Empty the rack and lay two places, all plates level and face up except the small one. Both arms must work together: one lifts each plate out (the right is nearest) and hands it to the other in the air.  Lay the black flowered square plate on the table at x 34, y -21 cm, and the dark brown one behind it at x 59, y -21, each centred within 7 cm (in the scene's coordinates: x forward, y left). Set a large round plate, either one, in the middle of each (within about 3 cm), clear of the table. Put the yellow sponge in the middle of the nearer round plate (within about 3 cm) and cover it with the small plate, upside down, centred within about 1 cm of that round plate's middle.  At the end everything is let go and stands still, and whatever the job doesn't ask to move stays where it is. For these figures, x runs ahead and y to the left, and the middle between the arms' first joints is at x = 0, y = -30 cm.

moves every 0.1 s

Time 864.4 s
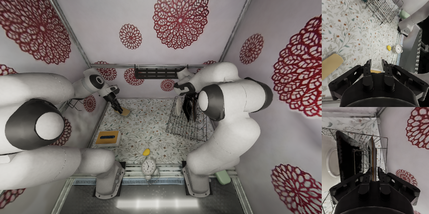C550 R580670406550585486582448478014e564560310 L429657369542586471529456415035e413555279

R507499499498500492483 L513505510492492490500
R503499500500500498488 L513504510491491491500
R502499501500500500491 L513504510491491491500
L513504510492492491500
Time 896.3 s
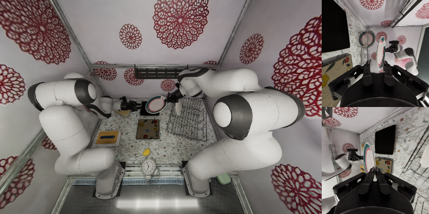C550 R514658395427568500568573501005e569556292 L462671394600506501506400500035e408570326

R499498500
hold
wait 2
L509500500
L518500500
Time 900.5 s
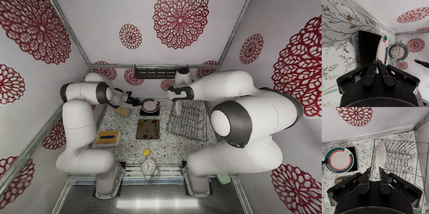C550 R538663408503597525599501484025e565555289 L456703427584554501554416501006e415585342

R503505505502502492500
R503505505502502492500
R502505504502501494500
R500503502501500497500
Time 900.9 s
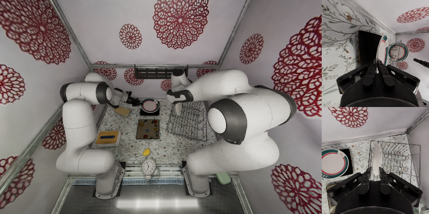C550 R540664410513595527598492481025e564555291 L456703426584554501554416501006e415585342

hold
hold
R497501499
R497501499
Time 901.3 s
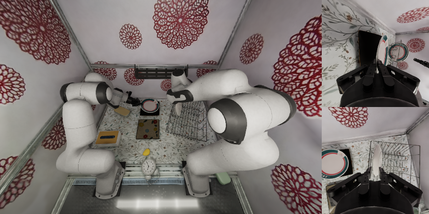C550 R540664410513595527598492482025e564556291 L456703426584554501554416501006e415585342

R498501499
hold
hold
R501508503 L502509501
R502516505 L503517502499499501494
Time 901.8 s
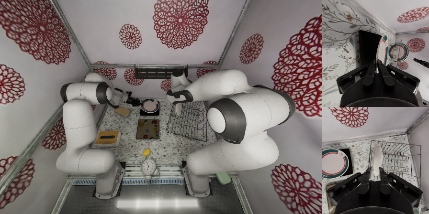C550 R540666410513595527598492482025e564556293 L456704426584555500555416501006e415586343

R503523508 L503520502
R503523509 L502515502
R503518508 L500505502
R503516507 L499501502
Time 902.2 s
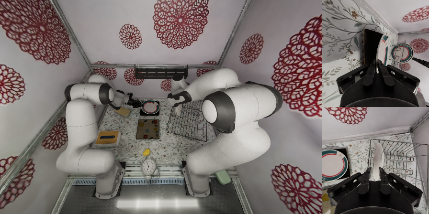C550 R541675413513595527598492482025e563557300 L456709427583556500555417502006e416589345

R506507503501502498500 L500503501501500502514
R510501499500502496500 L501506501501500503508
R512496497500502495500 L499504500500500506515
R513497496499502495500 L497501499500500507507
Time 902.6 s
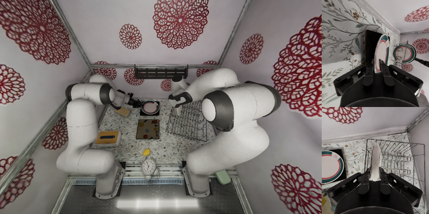C550 R544676412518595526597488479025e563557301 L456710427580560501560420501019e417588344

R513498497499502495500 L493498499500500508511
R513498497499502495500 L491497498500499509506
R513497497500502495500 L487504498500500506500
R514497496500502495500 L487509498
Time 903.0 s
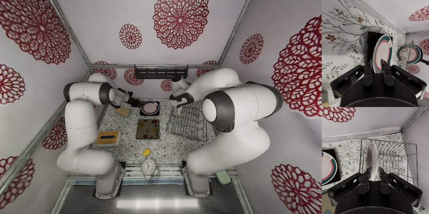C550 R549675411525594525595481477025e563557300 L453710427574567501567426501028e418585342

R508500499499504491500 L484500499500500496500
R502502501498506487500 L484487500500500492500
R495503504498506486495 L492470499500500491500
R495503504498505487495 L499467496500500493500
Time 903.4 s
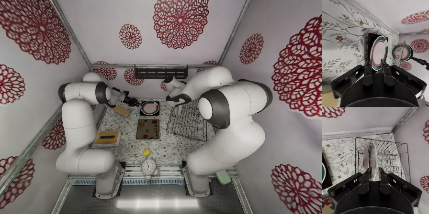C550 R549676411541589520589465471021e561559305 L447702427581558501558419502028e414584341

R501500503499503491500 L504479495500500497500
R500500503499503492493 L505483487500500495507
R499500502499504492493 L506484478500500491507
R498502503499504490495 L507477472501499489500
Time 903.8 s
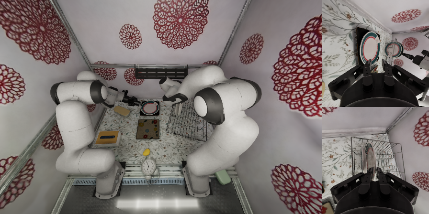C550 R549677412553584516583454467013e558560309 L450693421587549500549413502035e412579337

R497501503500502494487 L507479472501499490500
R501499502500501498487 L510483470501500490500
R503498501500500500491 L511487469501500489500
R500499501500500500495 L506493481501499494500
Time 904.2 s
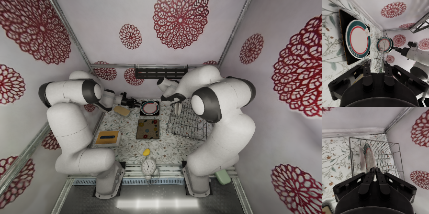C550 R549677412556582514580451466005e557562312 L454685409593536500536407501035e410574330

R500499500500500500495 L505491481501499494500
R500499500500500500495 L509488477501499492500
L511485467500499489500
L505493479500499494500
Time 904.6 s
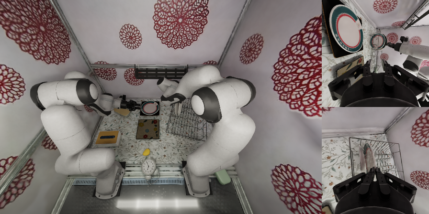C550 R549677412556582514580451466005e557561312 L457679399597524501524403501035e409570326

R500494500 L505491482501500494500
R500489500 L508488478501500492500
R500484500 L510485467500499489500
R500476500 L508487470501499491500
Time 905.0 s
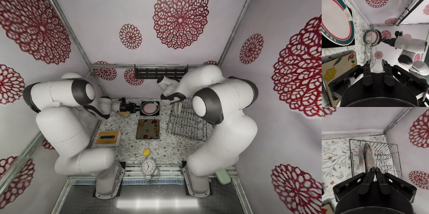C550 R549673412555582515581451466005e557560309 L460673389599511500511401500035e408568323

R500469500 L508487475501499491500
R500462499 L505494487500499496500
R500462499 L502501495
R500464499 L500503502
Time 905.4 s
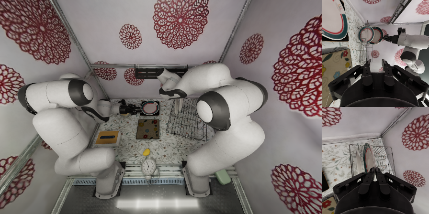C550 R549658412555582515581452466005e559558303 L462670384600505501505400500035e408567320

R500479500 L501502501
R502478499500499501495 L500503500
R505474499500499502495 L500503500
R507462500500499504495 L500502500
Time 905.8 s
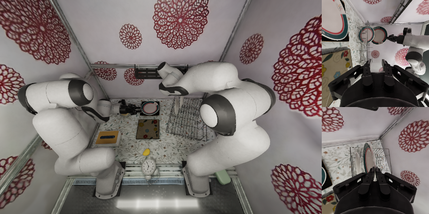C550 R550647412553583516582453467005e560557298 L462671384600506501506400500035e408567320

R506474499
R506481500499499504495
R509478501499499505495
R514463502500498508495
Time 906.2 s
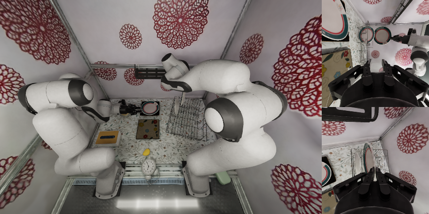C550 R553637413547587516586459469005e563556293 L462671384600506501506400500035e408567320

R510474500500499505495
R505481495499498509495
R503478494498496513495
R506474496499497511495
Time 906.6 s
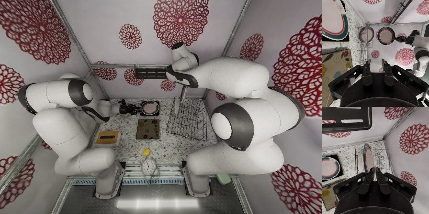C550 R556626411534593516592471473005e566555286 L462671384600506501506400500035e408567320

R500487490499497511495
R485507487498495515495
R483509485499495519495
R488505482499495518495
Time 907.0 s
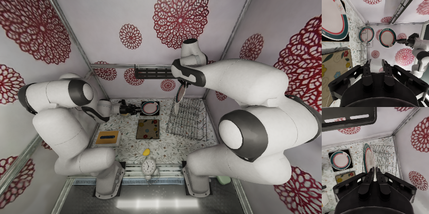C550 R551626405512598515598491480005e569555279 L462671384600506501506400500035e408567320

R482512483499495518495
R480516485499495518495
R482516486499495518495
R480515485499495519495
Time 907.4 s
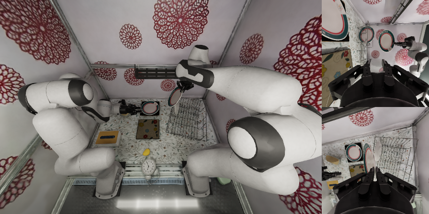C550 R543633399485598513598517487005e573555274 L462671384600506501506400500035e408567320

R478518486499495519495
R477520486499495519495
R476520487499495518495
R475520488499495518495
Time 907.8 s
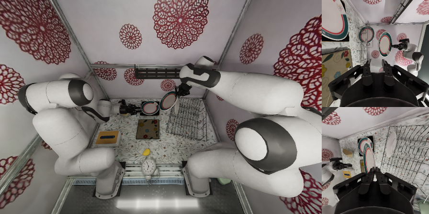C550 R534641393459591508591541494005e576556273 L462671384600506501506400500035e408567320

R484512493500498511495
R484513495500498511495
R479515493500497513495
R480516492499497512495
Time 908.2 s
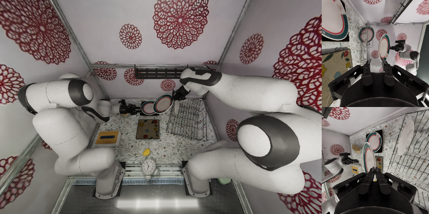C550 R526648389444582505582557498005e578556275 L462671384600506501506400500035e408567320

R484515496499498509495
R483509497499498510495
R483512495499498510495
R489511497500499507495
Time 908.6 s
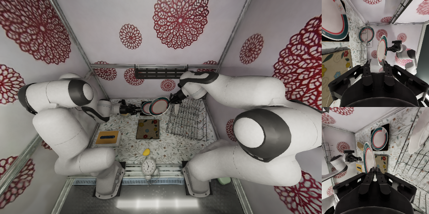C550 R519654386434575501575566500005e578555279 L462671384600506501506400500035e408567320

R492505498500499505495
R493503499500500504495
R493504499500500504495
R493504499500500504495
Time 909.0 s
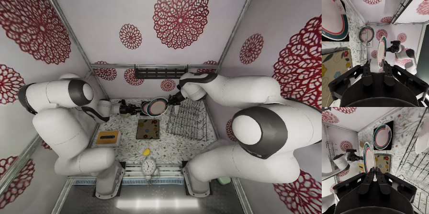C550 R516656385430571501571570501005e577555281 L462671384600506501506400500035e408567320

R495504500499499503495
R495503500499499503495
R494503500500500504495
R495502500
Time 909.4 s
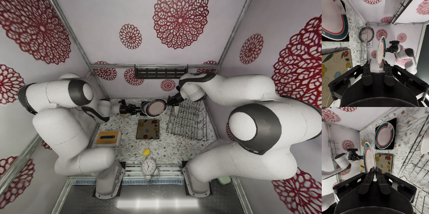C550 R514657385427568500568573501005e576555283 L462671384600506501506400500035e408567320

R498501500
hold
R500498501
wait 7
L509500500
